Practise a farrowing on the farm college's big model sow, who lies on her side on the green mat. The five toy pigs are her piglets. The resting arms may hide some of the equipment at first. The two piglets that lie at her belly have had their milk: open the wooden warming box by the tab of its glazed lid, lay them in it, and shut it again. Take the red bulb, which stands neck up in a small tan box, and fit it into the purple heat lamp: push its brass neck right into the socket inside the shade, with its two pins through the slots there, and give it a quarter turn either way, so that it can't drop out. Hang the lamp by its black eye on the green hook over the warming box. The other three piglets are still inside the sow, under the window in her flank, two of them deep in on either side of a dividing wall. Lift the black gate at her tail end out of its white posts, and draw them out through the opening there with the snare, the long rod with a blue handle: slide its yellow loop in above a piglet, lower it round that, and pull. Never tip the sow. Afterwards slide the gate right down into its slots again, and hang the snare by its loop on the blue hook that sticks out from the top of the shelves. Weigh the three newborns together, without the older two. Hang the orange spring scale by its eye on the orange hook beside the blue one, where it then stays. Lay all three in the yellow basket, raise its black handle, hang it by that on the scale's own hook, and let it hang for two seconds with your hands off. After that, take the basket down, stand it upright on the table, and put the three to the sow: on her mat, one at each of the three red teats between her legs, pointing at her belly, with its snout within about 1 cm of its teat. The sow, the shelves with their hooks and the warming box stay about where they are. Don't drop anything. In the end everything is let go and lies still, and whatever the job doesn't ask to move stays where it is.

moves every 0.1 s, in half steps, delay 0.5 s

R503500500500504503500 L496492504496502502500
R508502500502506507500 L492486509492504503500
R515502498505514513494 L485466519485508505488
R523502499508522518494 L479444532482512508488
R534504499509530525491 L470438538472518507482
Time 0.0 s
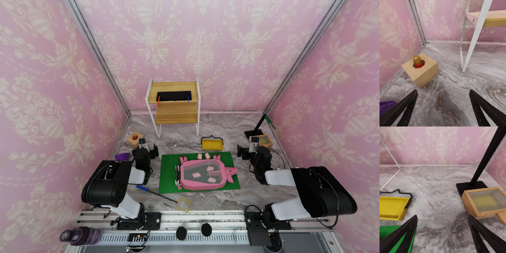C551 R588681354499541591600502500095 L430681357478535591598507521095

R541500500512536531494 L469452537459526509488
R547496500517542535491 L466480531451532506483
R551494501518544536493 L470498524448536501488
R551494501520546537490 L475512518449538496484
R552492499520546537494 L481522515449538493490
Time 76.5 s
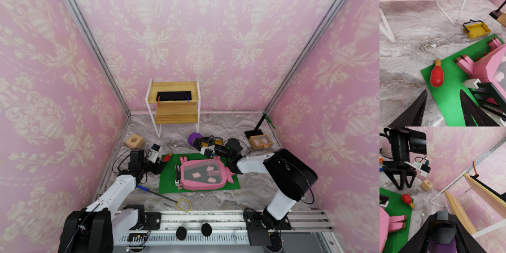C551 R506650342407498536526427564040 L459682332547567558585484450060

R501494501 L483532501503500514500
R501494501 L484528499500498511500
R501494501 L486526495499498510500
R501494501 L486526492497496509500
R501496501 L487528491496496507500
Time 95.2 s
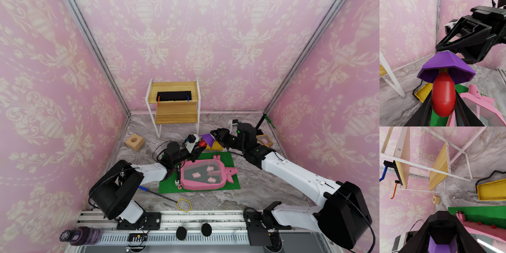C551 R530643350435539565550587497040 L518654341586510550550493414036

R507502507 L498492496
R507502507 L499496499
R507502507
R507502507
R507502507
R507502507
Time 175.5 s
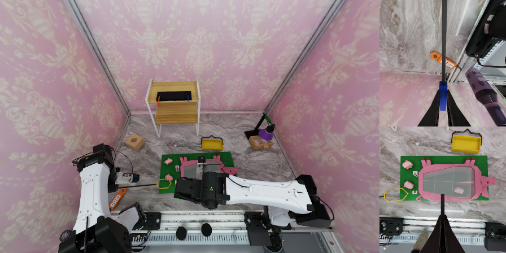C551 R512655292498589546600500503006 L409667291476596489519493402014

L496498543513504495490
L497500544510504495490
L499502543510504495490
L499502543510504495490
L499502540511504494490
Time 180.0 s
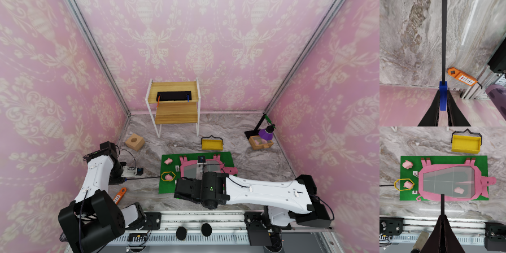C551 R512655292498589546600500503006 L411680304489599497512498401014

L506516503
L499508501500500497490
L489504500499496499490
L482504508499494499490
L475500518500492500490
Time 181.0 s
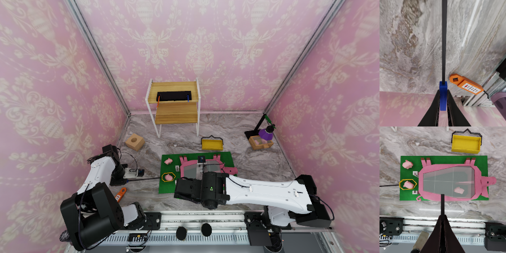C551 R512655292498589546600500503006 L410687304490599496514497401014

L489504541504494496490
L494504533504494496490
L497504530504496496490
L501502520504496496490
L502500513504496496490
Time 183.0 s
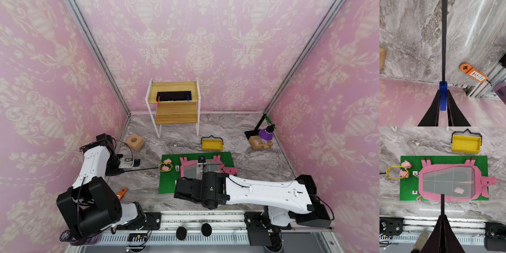C551 R512655292498589546600500503006 L407676313490599499516501401014

L510500471496504502490
L509502476
L506502481
L506504484
L505502486
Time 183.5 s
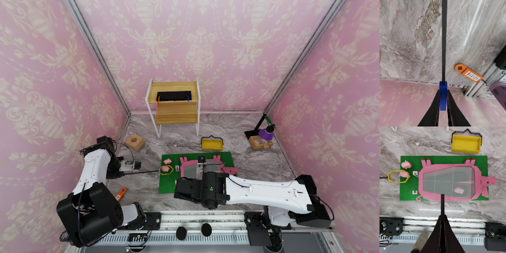C551 R512655292498589546600500503006 L408676309489599499515500401014

L505502486
L505502486
L507502487
L507502487
L505502486
L505502486
L507502487
L507502487
L505502486
L505502486
L507502487
L507502487
L507502487
L505502486
L505502486
L505502488
L503500491
L504502493
L511510494499504499490
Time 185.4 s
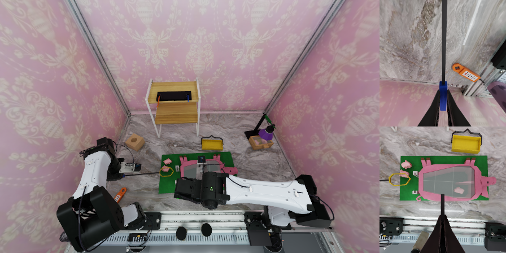C551 R512655292498589546600500503006 L409676307488599498514500401014

L517520497498508496490
L524528500500510494490
L526530508503510491490
L530532514504508490490
L535532518505508486490
L538536521505506486490
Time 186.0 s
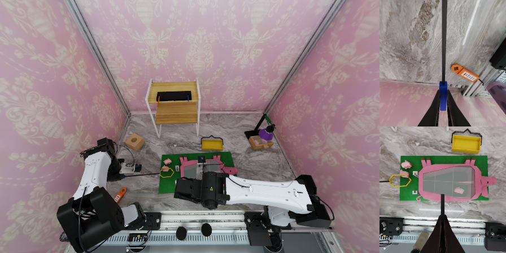C551 R512655292498589546600500503006 L410676306489599497513499401014

L540538521505506483490
L545538520504504484490
L547534517502502483490
L561530513502500486490
L573528510501498487490
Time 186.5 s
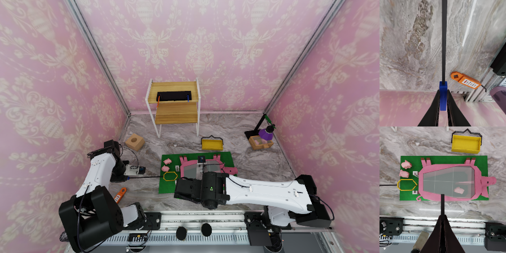C551 R512655292498589546600500503006 L414681307492600497507498400014

L582522505500498489490
L588516497498496487490
L585508491497496489490
L583504487497496489490
L583498484498498490490
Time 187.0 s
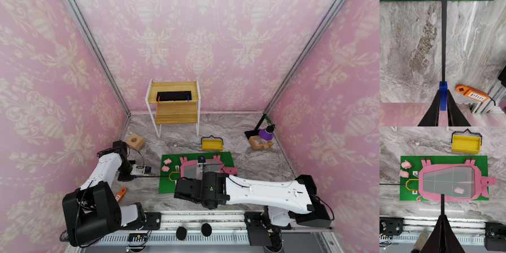C551 R512655292498589546600500503006 L422687310497600499502499400014

L583496481498496490490
L580498479495496490490
L578500477494494492490
L570500478494494492490
L566500479494494492490
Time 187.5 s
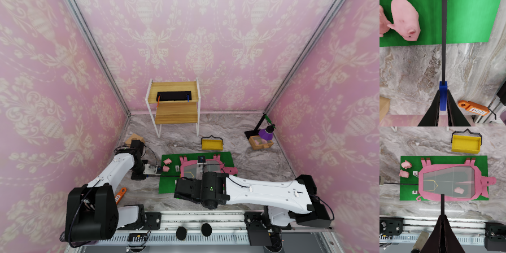C551 R512655292498589546600500503006 L437689312500600500498500400014

L557502482494496492490
L556504487494498492490
L556504489494500492490
L556504492493500490490
L556504492494500492490
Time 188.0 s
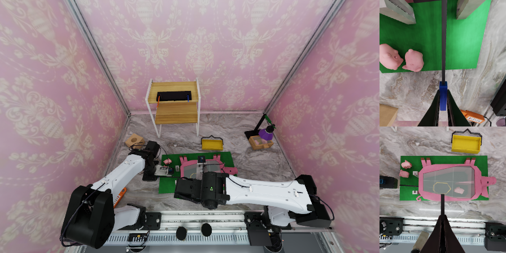C551 R512655292498589546600500503006 L452688310502600502496502400014

L552502494494500492490
L545502495495498490490
L539500496495498490490
L535500497497498492490
L535500500497500492490
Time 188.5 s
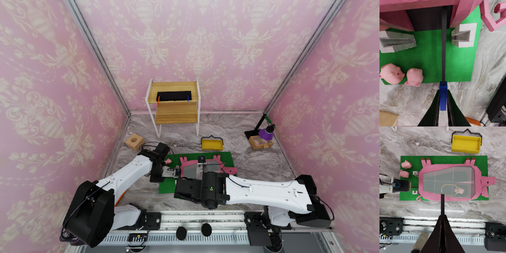C551 R512655292498589546600500503006 L461689309502600501496501400014

L534500502497500492490
L534500502497500492490
L534500502498500493490
L531498502498500493490
L524498503498498493490
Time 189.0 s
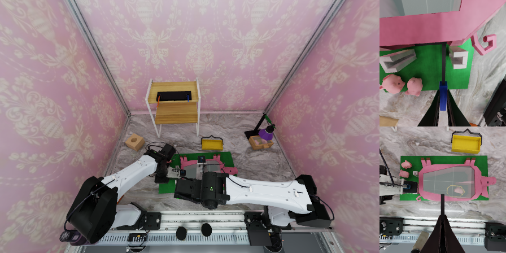C551 R512655292498589546600500503006 L466689308504600500497500400014

L519498504498498493490
L517498502498500493490
L516498504498500493490
L516498504498500493490
L516498504498500493490
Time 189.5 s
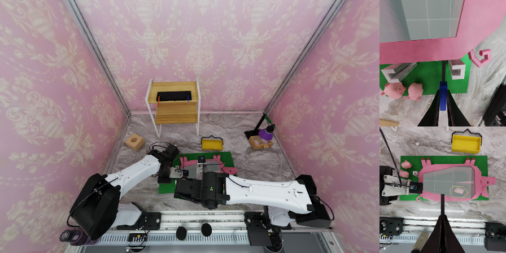C551 R512655292498589546600500503006 L470690307504600500496500400014

L516498504498500493490
L516498504498500493490
L514498502
L511498502
L506498503
L504500504
L503500503
L503500503
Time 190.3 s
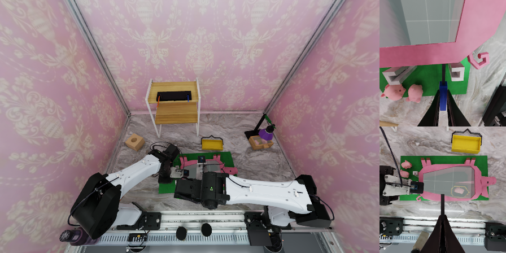C551 R512655292498589546600500503006 L471690307506600499496499400014

L503498503
L503498503
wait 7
L496506504502500504490
L490512507500500508490
L489522506502500513490
L488530508502498518490
L463524507503498514490
L437516507503498511490
L415508503503498508490
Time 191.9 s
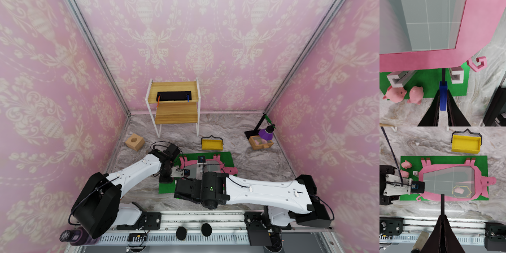C551 R512655292498589546600500503006 L472690308507600499496499400014

L405504499503500508490
L408500496503502506490
L407500498502500507490
L407502498502500507490
L409502495500504506490
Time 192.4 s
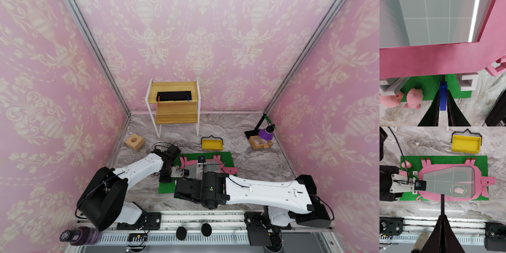C551 R512655292498589546600500503006 L469693309502600498498498400014

L410504491499506507490
L412504489499506507490
L415504486497506506490
L416504485497506506490
L414500483496508507490
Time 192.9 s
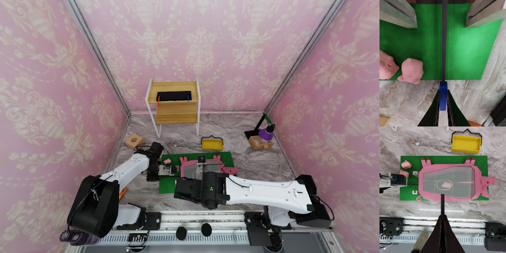C551 R512655292498589546600500503006 L452693311502600500503500400014

L416498485496508507490
L415494486497506509490
L413488491498506511490
L420480486498504514490
L424472482498500517490
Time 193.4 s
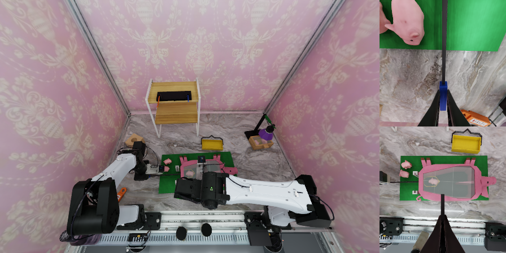C551 R512655292498589546600500503006 L436693312502600500506500400014

L428466472495496520490
L432460464495494523490
L439458457495492523490
L444458454494490521490
L453464451492490517490
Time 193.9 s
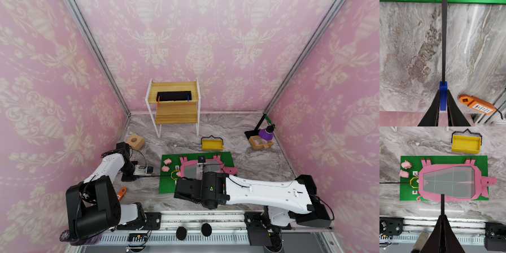C551 R512655292498589546600500503006 L421691311500600500506500400014

L461470451491492516490
L471478454491494513490
L477480460492496512490
L485486469492498509490
L488490475493498507490
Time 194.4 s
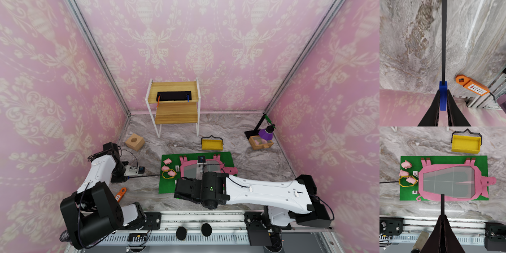C551 R512655292498589546600500503006 L410685308490600501513502401014

L494478480493500507490
L495464482495500506490
L498448482495500506490
L502440480495500506490
L505444477493500505490
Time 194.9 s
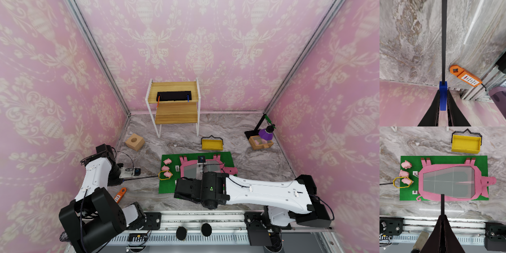C551 R512655292498589546600500503006 L406682303486599499517501401014

L506452473492500503490
L507464471490498502490
L506472473490498502490
L505480474492498503490
L502486477493498505490
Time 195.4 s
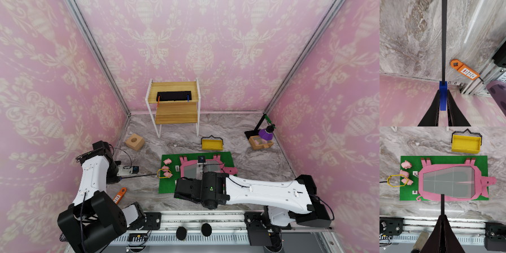C551 R512655292498589546600500503006 L406675304484599500517503401014

L501492479494498503490
L499492480496498504490
L498492482496498504490
L498492485496498504490
L498492485496498504490
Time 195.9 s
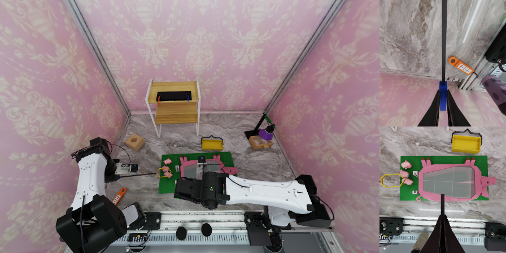C551 R512655292498589546600500503006 L407670303485599498516501401014

L497492483496498504490
L497492483496498504490
L497494483496498504490
L498494485496498504490
L498494485496498504490
L498494485496498504490
L497494483496498504490
L497494483496498504490
L498494485496498504490
L498494487
L498494487
L498494487
L497494489
L503496491500498500490
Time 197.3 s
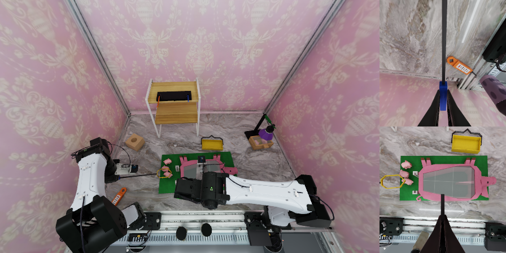C551 R512655292498589546600500503006 L407669303485599497517500401014

L508498494501496496490
L521500498505492486490
L533502503508490477490
L548506509513486466490
L557508512515482460490
L564510516518480454490
L570514516518480448490
R489502506506500500495 L574518514518480446490
R479502514508500500495 L576520516516480444490
R454504529521500501495 L577518520519480444490
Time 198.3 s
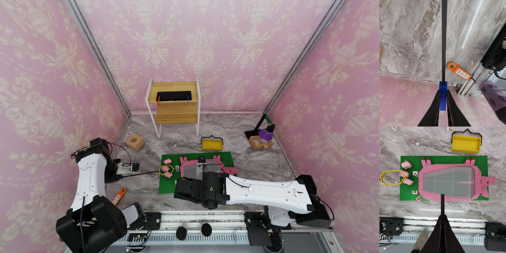C551 R512655292498589546600500503006 L411670304494600501521502402014

R432504541531500502495 L576514524521480445490
R417502551540498504495 L570512524522480447490
R412498554545498504495 L566508526522480450490
R431492545537498504495 L552502521518484460490
R432490544538498506495 L549500521518484463490
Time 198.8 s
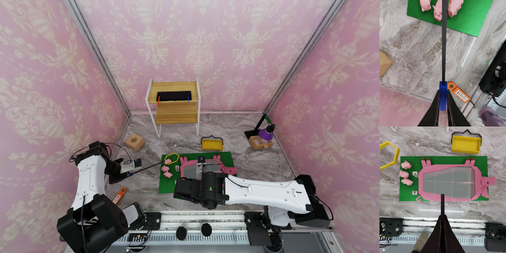C551 R511656293499588547600499503006 L421672307520597512533505406014

R432488546540498504495 L550500522520484461490
R425490548540498504495 L555502521520484458490
R424494547541498503495 L553500522520484458490
R435494541537498501495 L548496522520486461490
R442490536535500503495 L546494521520486464490
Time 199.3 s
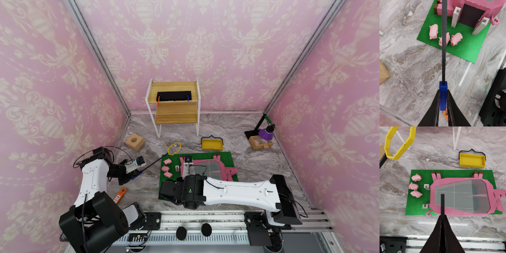C551 R498659301499578563600499503006 L432675311543587524543504410014

R456494527527500503495 L542492520518488465490
R465502520521500503495 L540492518516490468490
R478512512516498501495 L535490516516492471490
R485518508513498501495 L532492513515494475490
R490518505508498500495 L524490509512494481490
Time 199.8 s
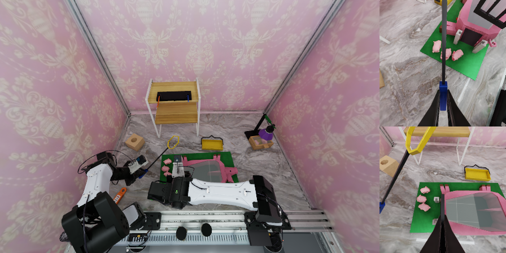C551 R487660309498564577600498503006 L439677313555576535552501415014

R494524503507500498495 L521490506511496483490
R493520502507500498495 L519490506509498484490
R496526502506500497495 L519492504508498486490
R497526503506500497495 L518494501507500487490
R497528500504500496495 L517494499507500487490
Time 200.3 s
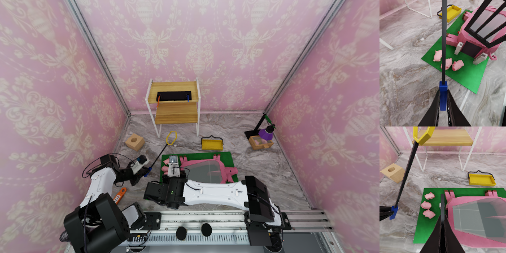C551 R482661311497557582600501503006 L443677316562566542557499418014

R496528502506500497495 L515494498505500488490
R496526502506500497495 L514494497505500488490
R499520501506500497495 L515496495505500488490
R499516501504500496495 L515494495505500488490
R499512501506500497495 L515496495504500490490
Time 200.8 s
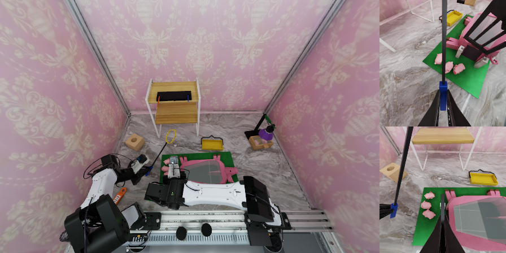C551 R482664312496557582600501503006 L444677317563564545559500419014

R499512501504500496495 L514494497504500490490
R499512501504500496495 L514494497505500491490
R499512501504500496495 L514494497505502491490
R499512501504500496495 L514494497505502491490
R499512501504500496495 L514494497504502490490
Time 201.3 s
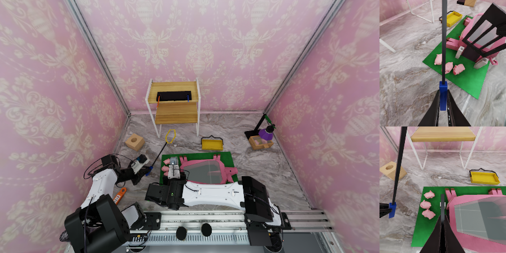C551 R482666312496557582600501503006 L444677317563563545559499419014

R499512501504500496495 L514494497505502491490
R499512501504500496495 L514494497505502491490
R499510501 L514494497505502491490
L514494497505502491490
L514494497505502491490
L511496497505502491490
L508496497504502493490
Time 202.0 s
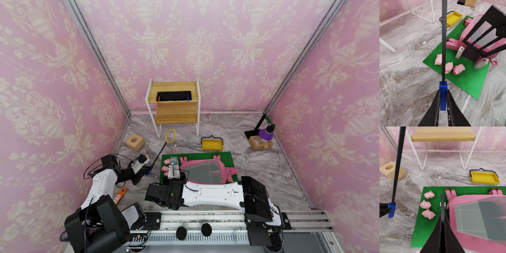C551 R482666312497557582600501503006 L444677317563563546559499419014

L504498498
L503498500
hold
hold
hold
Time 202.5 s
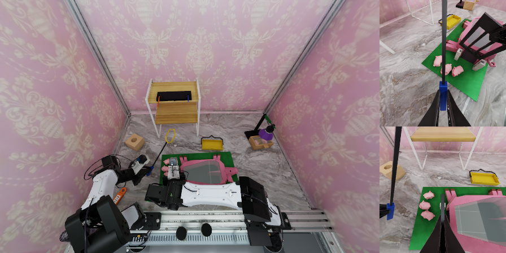C551 R481667312497555583600500503006 L446676317565561546559498419014

R500504500
R500510500
R499514499
R499518499501500501495
R497516494
R497514492
R495508490
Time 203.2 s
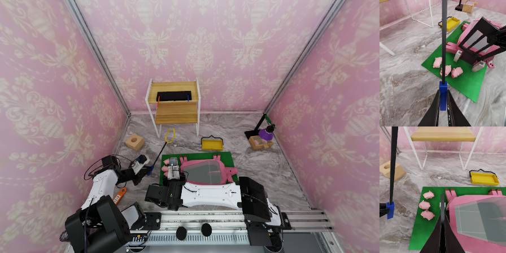C551 R482668312497555583600499503006 L446676317566559546558498419014

R497504489
R499506486
R501508484
R501506490
R503506494
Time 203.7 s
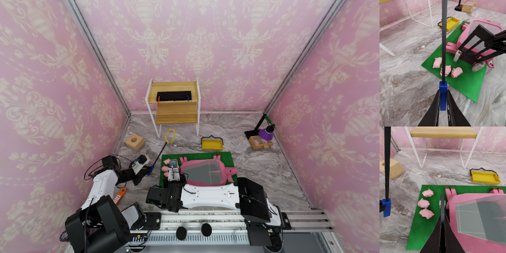C551 R482670311497555584600499504006 L446676317566559546558499419014

R501504499
hold
hold
R501504499
R501504499
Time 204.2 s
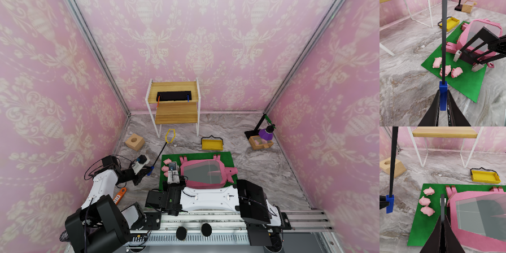C551 R481671309497554584600499505006 L446676317566559546558499419014

hold
hold
hold
R500504503493502502495
R500506506489500500495
R497508509482500502495
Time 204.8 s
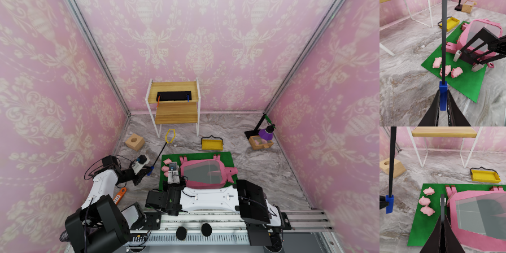C551 R481671309497554584600499504006 L446676317566559546558499419014

R498510511475500501495
R495512512469498501495
R495512512465498500495
R493514510465496500495
R493512510466496501495
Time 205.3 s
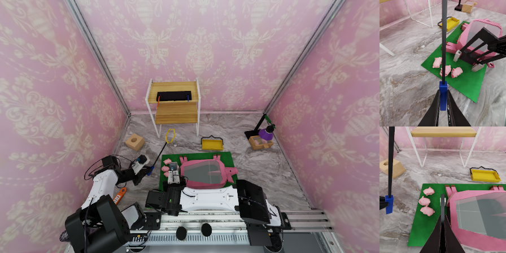C551 R481671309497554584600500504006 L446676317566559546558499419014

R493512507469496501495
R492508506472496501495
R493510505476496500495
R493510505480496501495
R493514502486496501495
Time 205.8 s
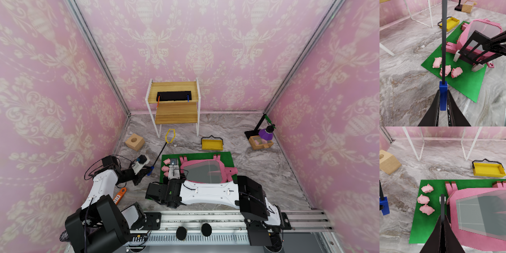C551 R482673311498566575600501502006 L446676317566559546558499419014

R493514502487496502495
R493510502490496502495
R493508502490496502495
R494508500490496502495
R494508500492496500495
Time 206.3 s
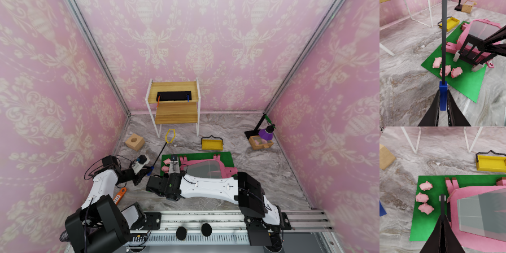C551 R482675312498573568600500502006 L446676317566559546558498419014

R494508500492496500495
R494508500492496500495
R496506502492496500495
R496506502492496500495
R496504499492498500495
R496502499493498502495
R496502499493498502495
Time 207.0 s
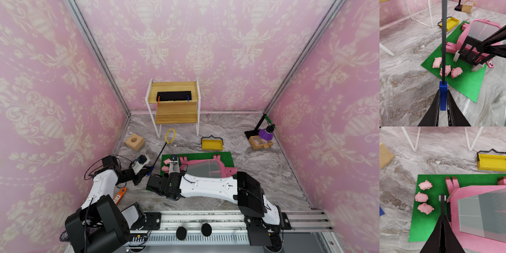C551 R482675312498574567600500502006 L446676317566559546558498419014

R494500500494498503495
R494498500494498503495
R496498499494498503495
R497498500494498503495
R497498500494498503495
